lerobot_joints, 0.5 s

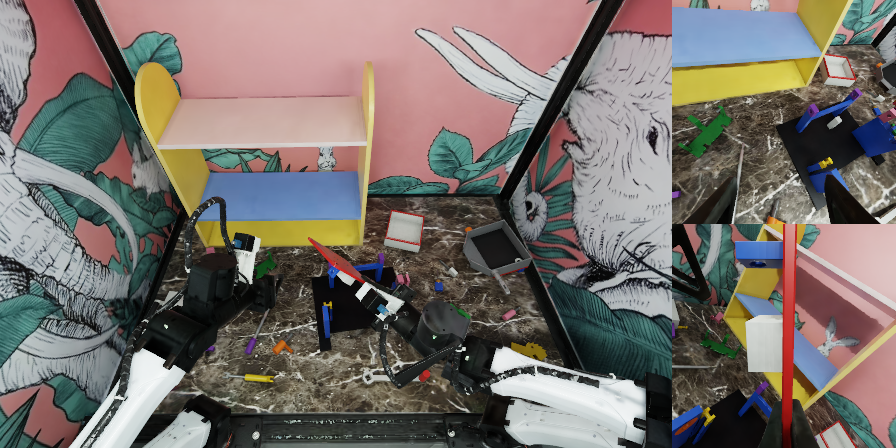R joints 59 58 31 24 19 -30, 233 -23 276, 76 64 -5, 57 -63 53, 5. L joints -24 47 51 -37 0 -12, 259 186 257, 75 -35 -56, -30 -94 18, 61. Camera -112 36 878, 64 0 -77, -1 -100 0
{"right_j1.pos": 59.1, "right_j2.pos": 57.9, "right_j3.pos": 31.4, "right_j4.pos": 24.0, "right_j5.pos": 18.7, "right_j6.pos": -30.0, "right_grip.pos": 6, "left_j1.pos": -23.7, "left_j2.pos": 47.1, "left_j3.pos": 50.8, "left_j4.pos": -37.4, "left_j5.pos": 0.3, "left_j6.pos": -11.6, "left_grip.pos": 65}

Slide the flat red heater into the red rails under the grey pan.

{"right_j1.pos": 59.0, "right_j2.pos": 59.1, "right_j3.pos": 31.6, "right_j4.pos": 26.3, "right_j5.pos": 17.4, "right_j6.pos": -29.8, "right_grip.pos": 0, "left_j1.pos": -32.9, "left_j2.pos": 33.0, "left_j3.pos": 26.6, "left_j4.pos": -0.3, "left_j5.pos": 4.4, "left_j6.pos": -12.2, "left_grip.pos": 64}
